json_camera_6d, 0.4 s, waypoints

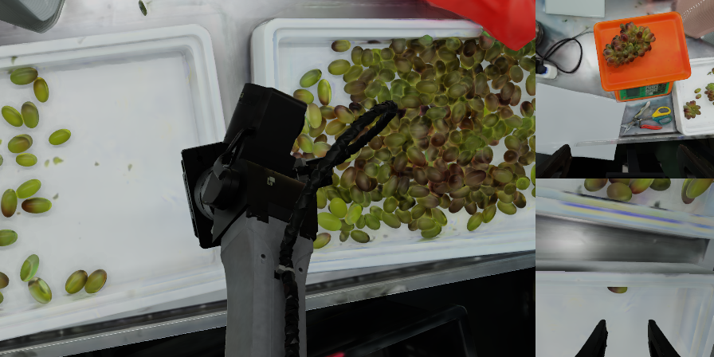R -61 14 1021, -19 -1 98, 20 98 5, 38. L -534 104 504, -35 -49 80, 93 -5 37, 93. Camera 1054, 39 2 -92
{"right": {"position": [-0.061, 0.014, 1.021], "rotation": [0.962, -0.202, 0.186, 0.195, 0.979, 0.051], "gripper": 0.038}, "left": {"position": [-0.534, 0.104, 0.504], "rotation": [0.138, -0.872, -0.469, 0.928, -0.051, 0.368], "gripper": 0.093}}

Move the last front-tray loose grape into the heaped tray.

{"right": {"position": [-0.075, 0.004, 1.059], "rotation": [0.987, -0.120, 0.107, 0.114, 0.992, 0.062], "gripper": 0.039}, "left": {"position": [-0.534, 0.104, 0.504], "rotation": [0.138, -0.872, -0.469, 0.928, -0.051, 0.368], "gripper": 0.093}}
